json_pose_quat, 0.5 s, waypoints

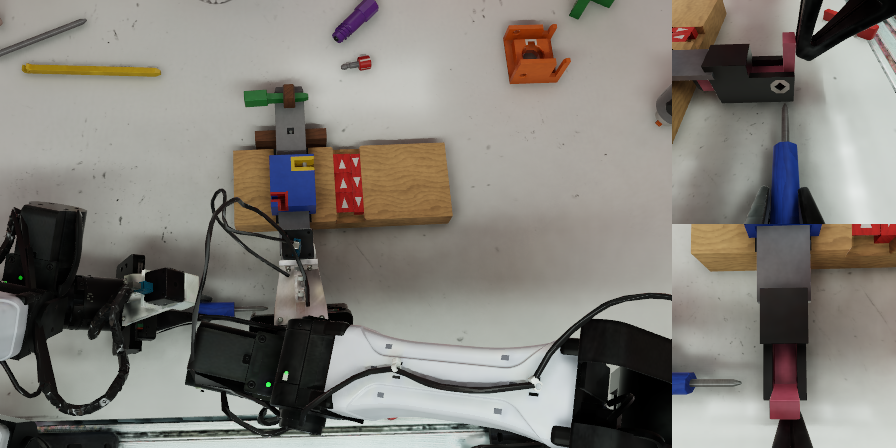R 146 3 54, 46 1 -89, 3 -100 1, 0. L 165 119 25, 2 -87 -49, -100 -1 -1, 16. Camera 0 0 854, 31 -5 -95, -3 -100 4
{"right": {"position": [0.146, 0.003, 0.054], "rotation": [0.001, 0.972, 0.015, 0.234], "gripper": 0.000}, "left": {"position": [0.165, 0.119, 0.025], "rotation": [0.353, 0.612, -0.607, 0.363], "gripper": 0.016}}

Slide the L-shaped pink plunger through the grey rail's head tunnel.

{"right": {"position": [0.161, 0.006, 0.049], "rotation": [-0.002, 0.975, 0.012, 0.223]}, "left": {"position": [0.165, 0.119, 0.026], "rotation": [0.353, 0.608, -0.609, 0.368], "gripper": 0.000}}
